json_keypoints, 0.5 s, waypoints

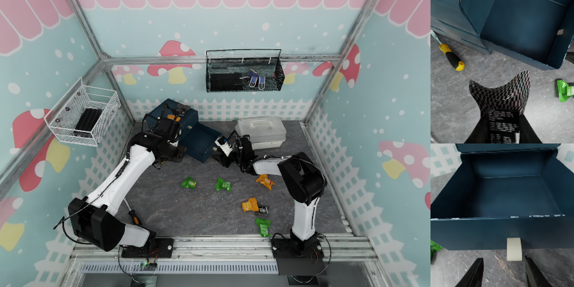R 410 23 98, 47 78 -42, 85 -53 -4, 46. L 316 198 217, 45 -7 -89, -17 -99 0, 30. Camera -136 30 859, 63 0 -78, 0 -100 0
{"right": {"points": [353.7, -70.8, 148.6, 382.1, 40.0, 99.7, 437.8, 5.1, 97.3]}, "left": {"points": [262.4, 207.2, 324.2, 312.3, 173.6, 217.4, 320.5, 222.8, 217.5]}}

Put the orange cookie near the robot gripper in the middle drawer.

{"right": {"points": [326.3, -122.0, 182.0, 352.6, -9.5, 131.8, 416.9, -51.0, 130.9]}, "left": {"points": [262.5, 207.4, 324.2, 314.7, 188.3, 217.4, 318.1, 208.0, 217.4]}}
